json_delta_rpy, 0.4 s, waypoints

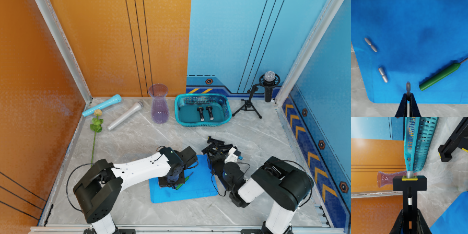R 336 -99 96, 92 37 -14, -11 -10 -99, 16. L 206 70 60, 14 4 -99, 11 -99 -2, 4. Camera -132 55 900, 64 0 -77, 0 -100 1

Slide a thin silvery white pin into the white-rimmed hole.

{"right": {"position": {"x": 4.0, "y": 1.7, "z": 13.1}, "rotation": {"roll": 2.3, "pitch": -1.1, "yaw": -1.5}, "grip": 0.00}, "left": {"position": {"x": 18.5, "y": -25.2, "z": 32.4}, "rotation": {"roll": -1.4, "pitch": -0.7, "yaw": -22.7}, "grip": 0.00}}
